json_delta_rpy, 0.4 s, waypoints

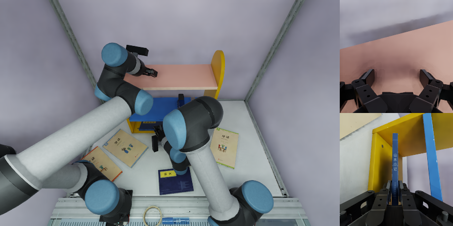R 410 130 86, 79 48 -39, 44 0 90, 12. L 519 153 432, 65 -23 -73, -34 -94 0, 78. Camera -133 32 898, 64 1 -77, 0 -100 -1

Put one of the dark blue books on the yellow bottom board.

{"right": {"position": {"x": 23.0, "y": -0.1, "z": -9.8}, "rotation": {"roll": -0.1, "pitch": 0.1, "yaw": 0.0}, "grip": 0.04}, "left": {"position": {"x": -1.7, "y": -0.2, "z": -9.8}, "rotation": {"roll": 0.6, "pitch": 1.1, "yaw": -0.2}, "grip": 0.91}}
